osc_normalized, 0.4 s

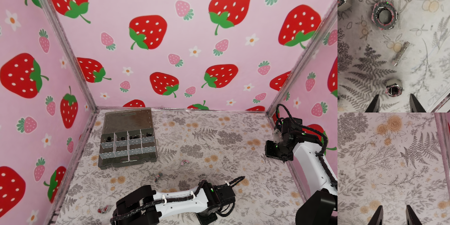R 357 -394 161, 31 -8 -95, -25 -97 0, 31. L 133 -80 37, 1 -5 -100, -91 -42 1, 40. Camera -55 53 890, 67 2 -75, 3 -100 0

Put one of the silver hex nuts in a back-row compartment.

[0.000, 0.000, 0.000, 0.000, 0.000, 0.000, 0.34, -0.001, 0.007, -0.083, 0.053, 0.017, -0.038, 0.14]
